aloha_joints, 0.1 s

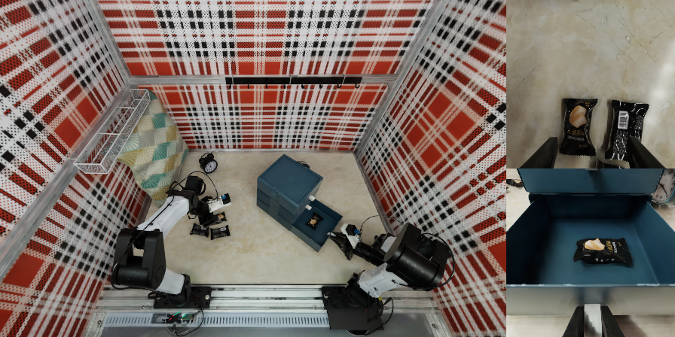R joints -43 90 20 -26 -68 -96, 217 -294 39, 62 69 -38, 75 -66 0, 13. L joints -6 86 54 -43 23 61, 292 206 86, 20 -43 -88, -94 -34 -5, 61. Camera -120 49 895, 64 0 -77, 0 -100 0
[-0.106, 1.496, 0.944, -0.752, 0.407, 1.066, 0.68, -0.746, 1.562, 0.354, -0.455, -1.180, -1.672, 0.15]

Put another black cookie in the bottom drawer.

[-0.026, 1.568, 1.016, -0.842, 0.485, 1.215, 0.69, -0.746, 1.562, 0.354, -0.455, -1.180, -1.672, 0.00]
